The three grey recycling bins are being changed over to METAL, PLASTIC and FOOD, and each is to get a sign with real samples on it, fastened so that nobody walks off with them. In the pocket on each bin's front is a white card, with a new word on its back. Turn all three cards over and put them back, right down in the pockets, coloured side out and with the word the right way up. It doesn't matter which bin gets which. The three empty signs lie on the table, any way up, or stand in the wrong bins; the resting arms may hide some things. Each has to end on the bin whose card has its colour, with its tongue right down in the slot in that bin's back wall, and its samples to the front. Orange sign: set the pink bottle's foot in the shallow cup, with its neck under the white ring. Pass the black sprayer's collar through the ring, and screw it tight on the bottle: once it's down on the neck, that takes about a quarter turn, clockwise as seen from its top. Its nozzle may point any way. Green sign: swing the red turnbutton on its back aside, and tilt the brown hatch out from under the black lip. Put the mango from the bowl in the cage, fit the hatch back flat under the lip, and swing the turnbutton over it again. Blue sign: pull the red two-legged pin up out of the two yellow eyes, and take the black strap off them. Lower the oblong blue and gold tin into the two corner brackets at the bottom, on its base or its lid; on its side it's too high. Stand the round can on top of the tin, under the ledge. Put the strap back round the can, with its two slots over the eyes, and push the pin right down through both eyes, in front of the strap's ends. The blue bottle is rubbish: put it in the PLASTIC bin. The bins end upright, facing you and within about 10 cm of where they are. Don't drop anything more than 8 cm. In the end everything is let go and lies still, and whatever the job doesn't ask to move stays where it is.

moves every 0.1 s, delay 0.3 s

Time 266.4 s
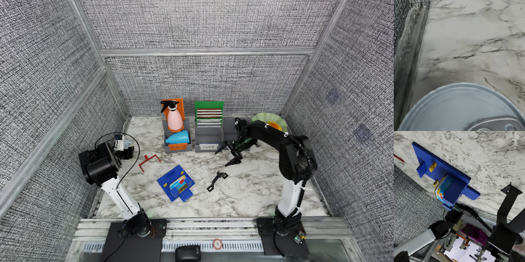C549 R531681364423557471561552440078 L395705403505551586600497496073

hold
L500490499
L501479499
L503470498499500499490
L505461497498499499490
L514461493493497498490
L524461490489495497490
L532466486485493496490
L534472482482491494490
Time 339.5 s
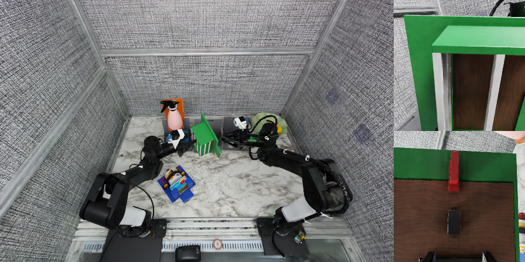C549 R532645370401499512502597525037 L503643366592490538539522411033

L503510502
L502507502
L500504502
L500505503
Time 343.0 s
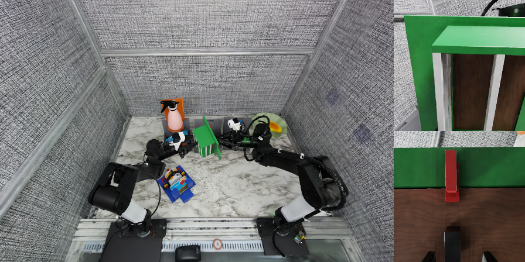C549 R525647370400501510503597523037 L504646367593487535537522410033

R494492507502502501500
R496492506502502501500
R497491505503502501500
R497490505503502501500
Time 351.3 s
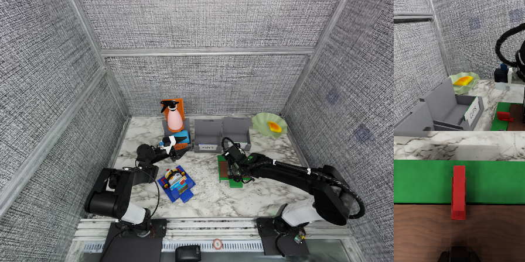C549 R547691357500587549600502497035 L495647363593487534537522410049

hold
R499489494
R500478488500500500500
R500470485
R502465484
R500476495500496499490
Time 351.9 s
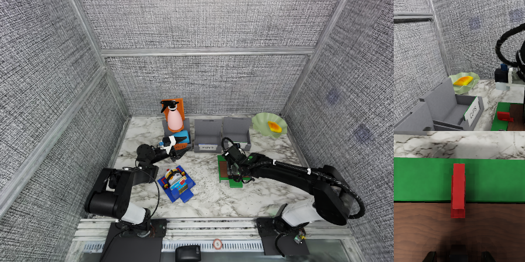C549 R547690356500588548600501499035 L495647363593487534537522410049

R498488504499489498490
R492498515499482497494
R486502521498476498500
R478503525498472499500
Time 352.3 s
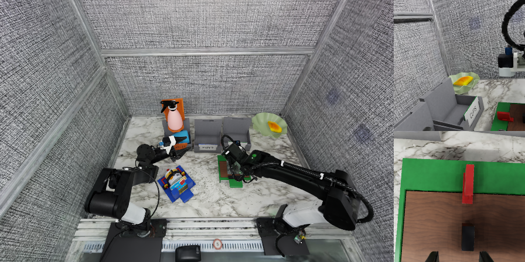C549 R545681354497587549600501505026 L495647363593487534537522410049

R473502527499470501500
R470501527500468502500
R470500527500468503500
R470500527500467503500
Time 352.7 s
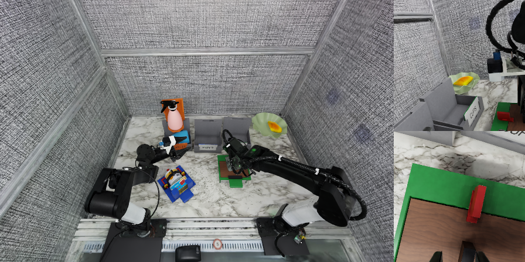C549 R542683361490589545596497527026 L495647363593487534537522410049

R470499527500467503500
R470500526500467503500
R470500524500467503500
R471501523499467503500
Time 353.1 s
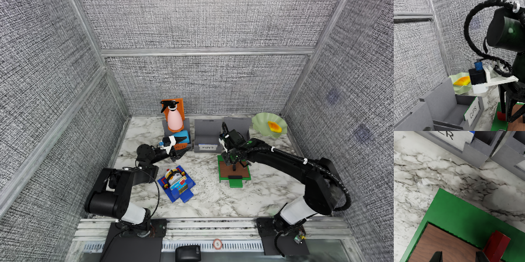C549 R535684369479590538585497553026 L495647363593487534537522410049

R473501522499467502500
R475502521498468502500
R477504518497468501500
R478506516496468501500
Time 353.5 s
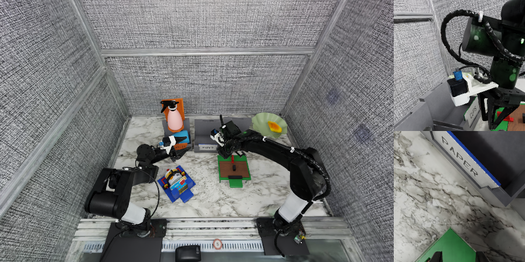C549 R528684378470590531567497575026 L495647363593487534537522410049

R478507514496468501500
R485506505495476501500
R487506502495477501500
R489506500494479501500
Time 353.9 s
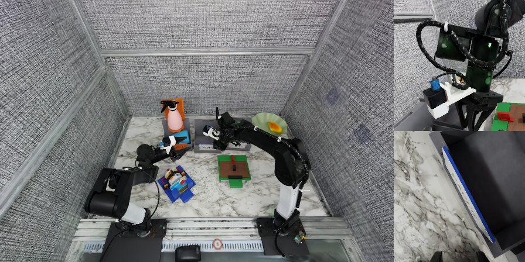C549 R522684386464590523546496589026 L495647363593487534537522410049

R488505504495480502500
R493507500494485502500
R495508496494487502500
R494506496494488502500
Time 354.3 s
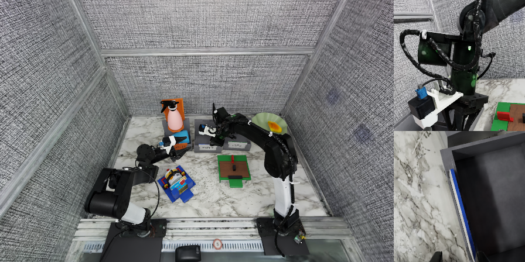C549 R518684390462591515528496596026 L495647363593487534537522410049

R493505499494489502500
R493506500494489502500
R495507498493490502500
R495507497493490502500
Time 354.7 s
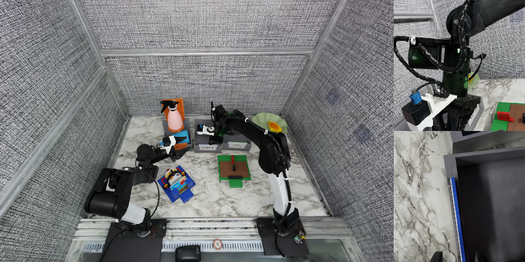C549 R517685392461592510516496599026 L495647363593487534537522410049

R496507495493492502500
R498507493494494503500
R499506491493496503500
R499506492494498503500
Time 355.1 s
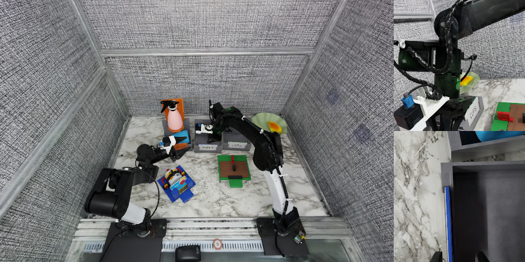C549 R515685394462592507508496600026 L495647363593487534537522410049

R499505493494498503500
R499505494494499503500
R499505495495499503500
R499504497497500502500
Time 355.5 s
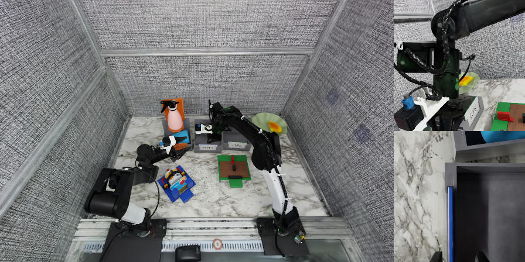C549 R515685393461592505506498600026 L495647363593487534537522410049

R498501498
R499501499
hold
hold
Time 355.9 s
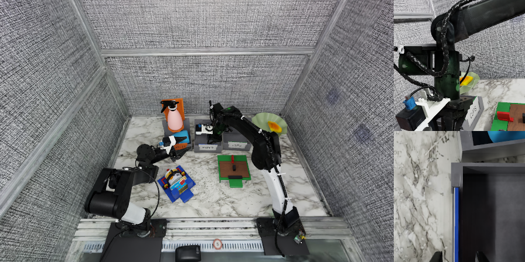C549 R515686392459591501506502600026 L495647363593487534537522410049

hold
hold
hold
hold
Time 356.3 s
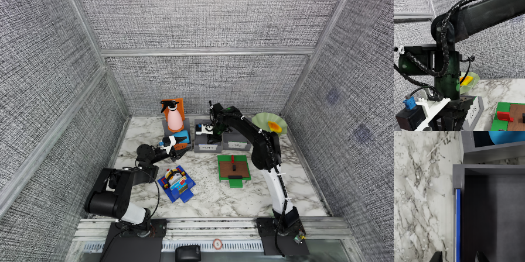C549 R515687392459591500506502600026 L495647363593487534537522410049

hold
hold
hold
hold
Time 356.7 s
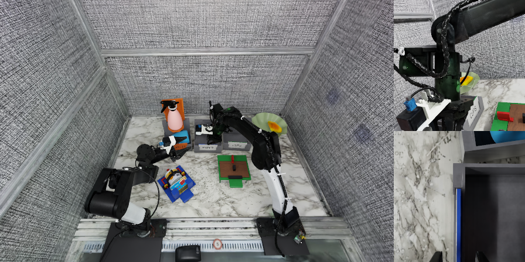C549 R515687392459591500506502600026 L495647363593487534537522410049

R506500500
R513502500
R509507500
R503503502
R495496505505499503500
R494492505505499503500
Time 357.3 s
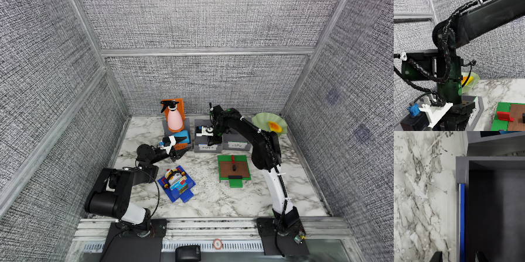C549 R518692391461592497507506600026 L495647363593487534537522410049

R494492504504499503500
R494493502503499502500
R494496501503499502500
R493499500
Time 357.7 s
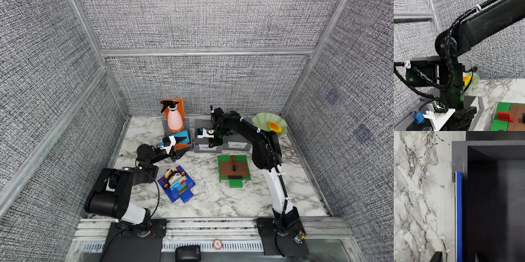C549 R518694392460592499507504600026 L495647363593487534537522410049

R493501499
R492498499
R494496500
R495495500
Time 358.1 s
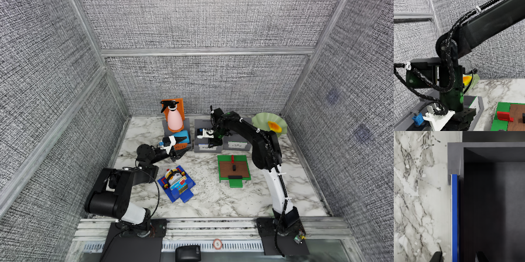C549 R517696393460592500506503600026 L495647363593487534537522410049

R496494500
R497495499
R497495499
R497495499
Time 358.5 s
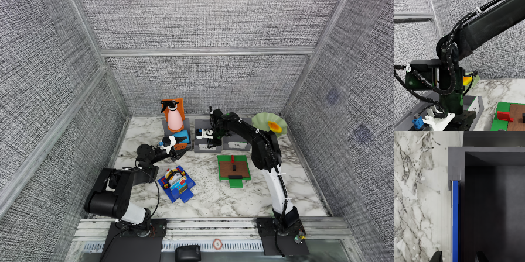C549 R516696393459591500506502600026 L495647363593487534537522410049

R498495499
R499495500
R499495500
R499495500
R500495500
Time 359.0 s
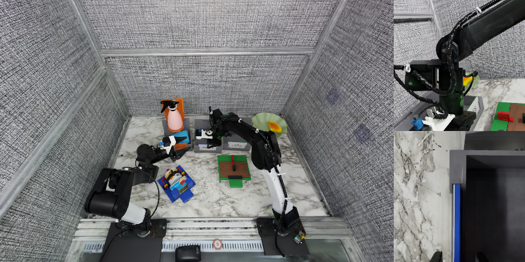C549 R516696392459591500506502600026 L495647363593487534537522410049

R500496500
R500496500
hold
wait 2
R500501500499500500474
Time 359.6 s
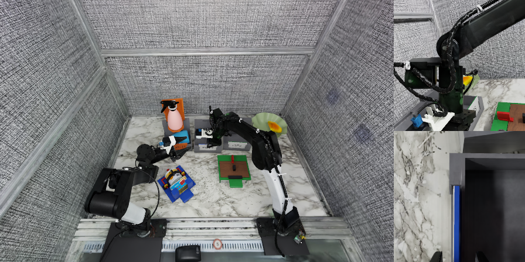C549 R515695392459591501506501600026 L495647363593487534537522410049

R500502500499500500474
R500501500499500500490
R500502503
R500502503
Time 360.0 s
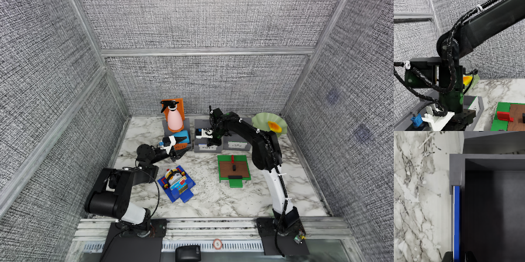C549 R515695392459591500506502600004 L495647363593487534537522410049

R500502503
R500502503
R500502502
R500502502
R500503501
R500503501
R500503501
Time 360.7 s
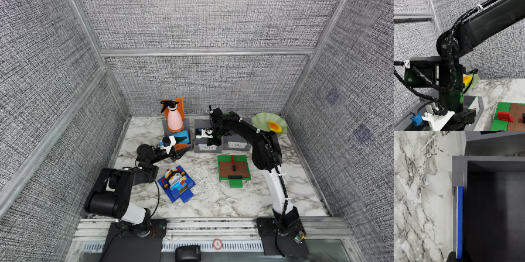C549 R515694392458591501506502600004 L495647363593487534537522410049

R500503501
R500503501
R500503501
R500503501
R500503501
hold
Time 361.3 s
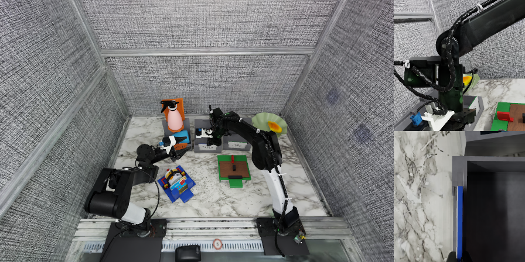C549 R515694392458591500506502600004 L495647363593487534537522410049

hold
hold
R500495500 L505505495496494502475
R500490500 L509510490493487503475
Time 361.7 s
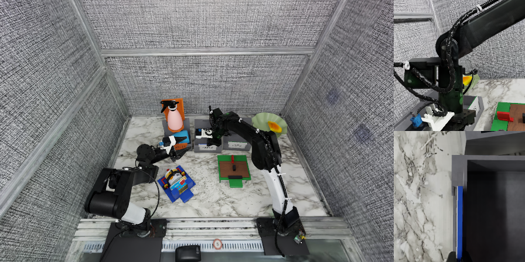C549 R515695392459591500506503600004 L495647363593487534537522410049

R500486500 L512515486490482505487
R500482500 L512520489488478506500
R500479500 L509528496485475508500
R501478500 L507533499483472509500
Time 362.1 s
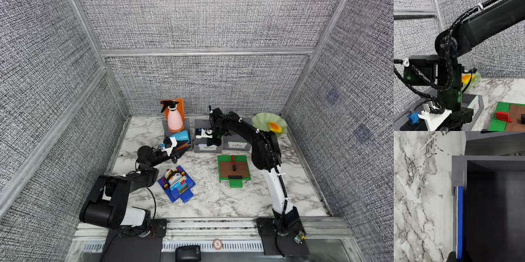C549 R515694392459591500506503600004 L498647358591489541542520411025

R501475500 L505536500482471510500
R500473499 L502535500482470510500
R500474496 L499535500483469511500
R500476493 L498533500484469510500
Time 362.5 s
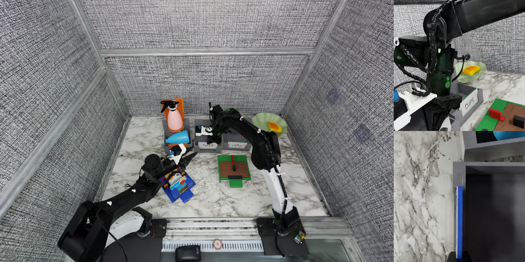C549 R515687392459591500506503600004 L505651352581500559559511420025

R501484492 L497527499485468509500
R504491490 L497519499487468507500
R503485482 L498513498488468506500
R502479474498501499497 L497513497489468506500
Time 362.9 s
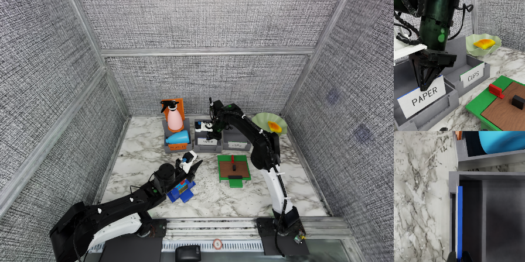C549 R515682393458591502506501600004 L510662348565520573574507433025

R502480468496507497497 L497514495489469506500
R501479466494512496497 L497515493489469506500
R501483470493518495497 L497516490489470506500
R502490472491522494497 L497517488489470506500
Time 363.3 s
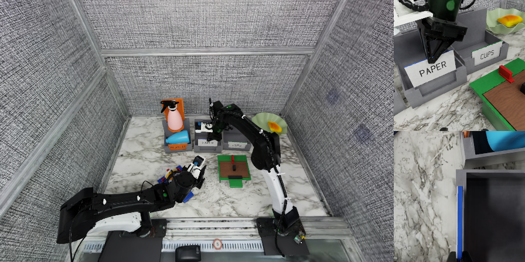C549 R514681388460591499508505600004 L513667346543534583587506452025

R505496473490525492497 L496518486490471507500
R505497474490526492497 L494520485490472508500
R505494475490526492497 L492520484490473509500
R505493474490526493497 L491519482491473510500
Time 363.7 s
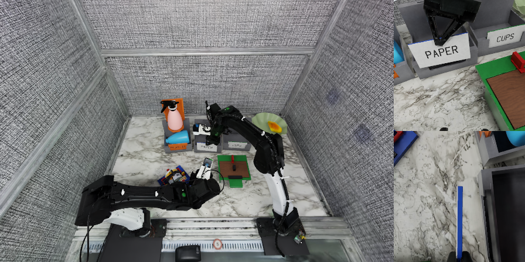C549 R512681381465594497527514595004 L518672343520548586596506474025

R506492473490526493497 L490517481491474510500
R508494471489526492497 L491517479490475511500
R508494471489526491497 L486513484492482510500
R508494471489526491497 L483508489495488509500
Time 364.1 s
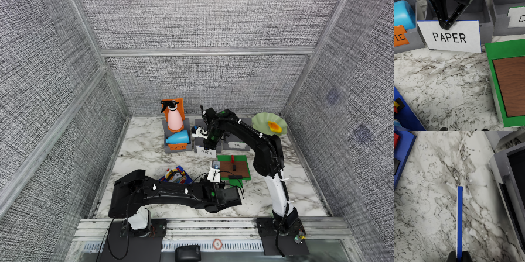C549 R511683376469595495547520586004 L521677339500556583600508494025

R508495470489527491497 L481503493498494508500
R509495469488527491497 L487501495499497507500
R509494469488526491497 L492501496500499506500
R509493470489526491497 L495500496500500505500
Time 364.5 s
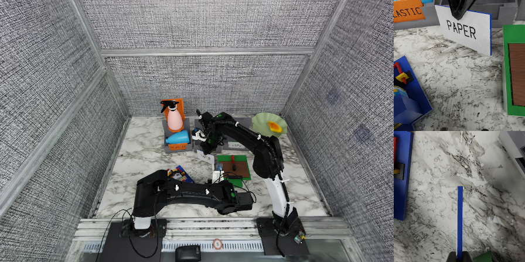C549 R509685369475596490570525567004 L518680337485562577599512509025

R509494469489526491497 L497501497500500505500
R509494468488526491497 L498501498500500504500
R509494470489524491497 L499501499
R509492473490522492497
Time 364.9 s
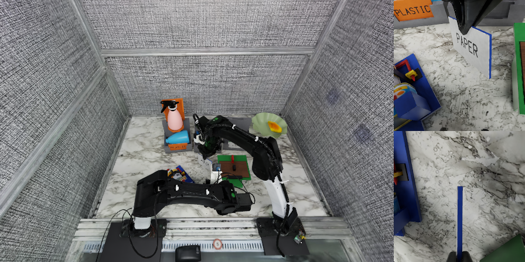C549 R508687365478597486583526548004 L517680336483562577598514510025

R509492475491519493497
R509491479493513495497
R509490480494511496497
R508489481494510497497
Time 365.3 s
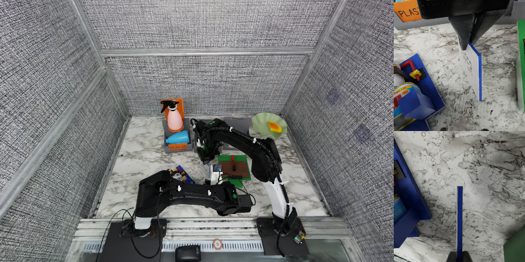C549 R508689360482597481593523527004 L517681336481561577598517510025

R508489479494510496497
R507489479494510496497
R508490479494509496497
R509489481495506497497
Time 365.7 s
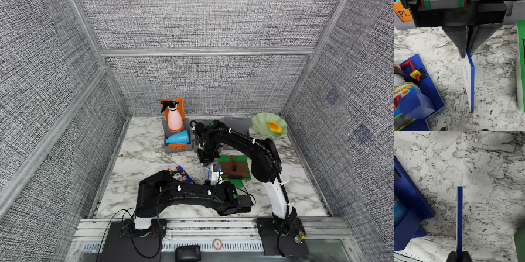C549 R508690358482596479597521514004 L517681336481561577598517510025

R509488485497504498497
R509487487498502498497
R509487488
R509487488
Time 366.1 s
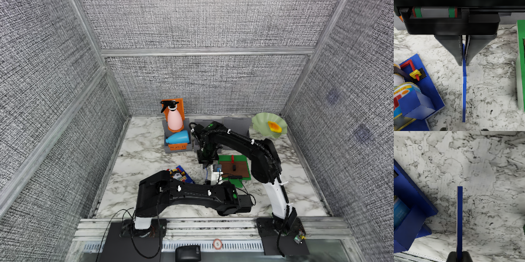C549 R508690356482596477598520508004 L517681336481561577598517510025

R509487488
R508489490
R506494493
R504499496
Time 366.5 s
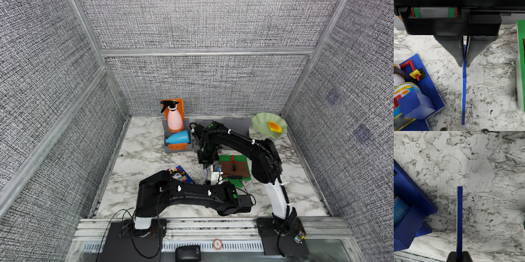C549 R509689355483596476598519507004 L517681336481561577598517510025

R502503499
R500503500
R499502501
R499502501
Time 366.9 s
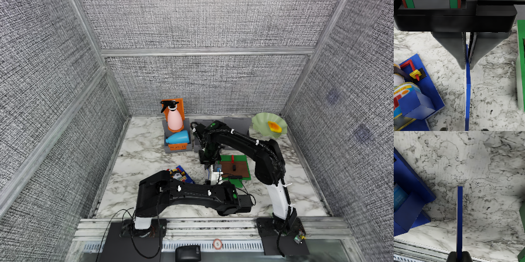C549 R510686353483596476598519507004 L517681336481561577598517510025

R499502501
R499502501
R499502501
R499502501
R500502501
R500502501
R500502501
R500502501
R500502501
R500502501
R500502501
R500502501
R500502501 L499503506
L498505510
L497507513
L494507511
L493506511
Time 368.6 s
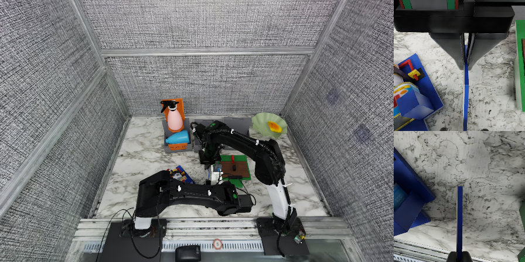C549 R510686353483596476598519507004 L518681336483561577598515510025

L494505510
L494504512501500500500
L494504513
L494503513
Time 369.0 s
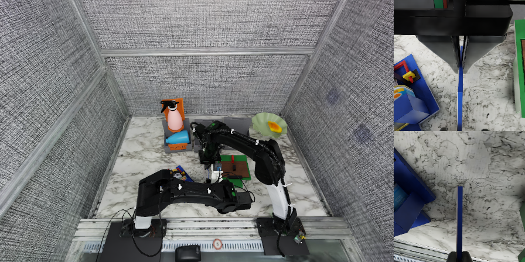C549 R510687353483596476598519507004 L518683338483562577598516509025

L495500510
L495498507
L494497505
L493497505
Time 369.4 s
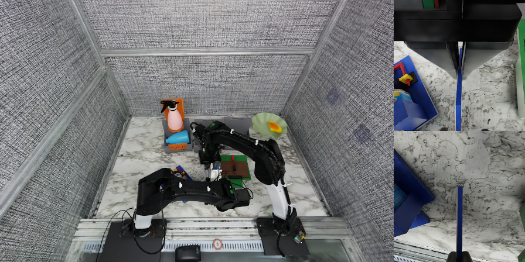C549 R510687353483596476598519507004 L518685341483562576598516509025

L493496505
L493496505
L494495504
L497494503
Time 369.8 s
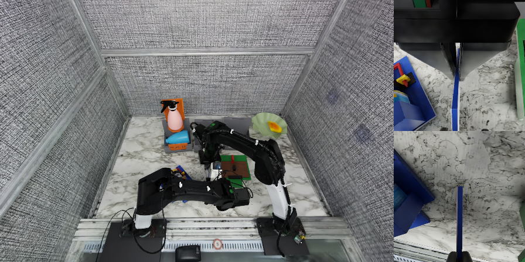C549 R510687353483596476598519507004 L517686341483562576598516509025

L499495501
L500498500
hold
L500501500500500500475
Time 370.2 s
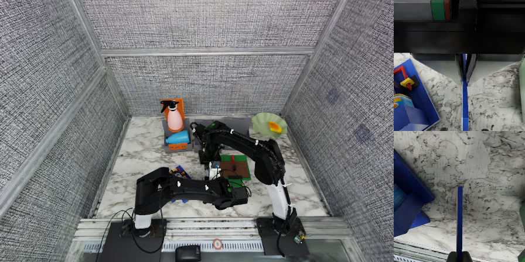C549 R510687353483596476598519507004 L516684342483561577598516510025

L500501500500500500475
L500501500500500500492
hold
hold
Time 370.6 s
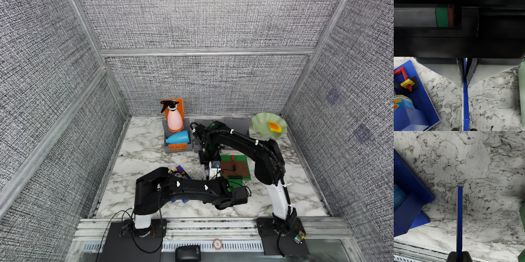C549 R510687353483595476598519506004 L516684342483561577598515510003

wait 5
R500499500500500500540
R500499500500500500540
R500500500500500500540
R500500500500500500533
R500499500500500500526
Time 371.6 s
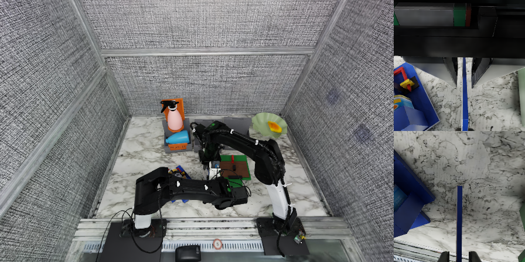C549 R510687353483596476598519506044 L516685342483561577598516510003

R500500500500500500511
hold
hold
hold
